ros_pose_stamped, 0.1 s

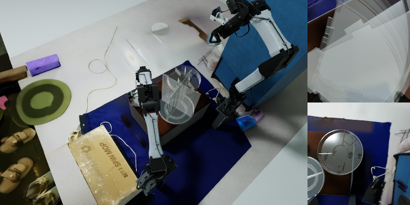R 271 -358 400, 47 -2 -88, -3 -100 1, 95. L 409 46 33, -1 0 -100, 89 -45 -1, 84. Camera -99 420 1023, 39 -34 -86, -66 -75 0
right_pose: {position: {x: 0.2709, y: -0.3583, z: 0.3996}, orientation: {x: 0.970, y: -0.011, z: 0.242, w: 0.008}}
right_gripper: {position: 0.0946}
left_pose: {position: {x: 0.4086, y: 0.0461, z: 0.0332}, orientation: {x: -0.852, y: -0.524, z: 0.004, w: 0.004}}
left_gripper: {position: 0.0844}

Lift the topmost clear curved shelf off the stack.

right_pose: {position: {x: 0.2708, y: -0.3583, z: 0.3996}, orientation: {x: 0.970, y: -0.011, z: 0.242, w: 0.008}}
left_pose: {position: {x: 0.4096, y: 0.0464, z: 0.0372}, orientation: {x: -0.851, y: -0.524, z: 0.004, w: 0.004}}
left_gripper: {position: 0.0796}
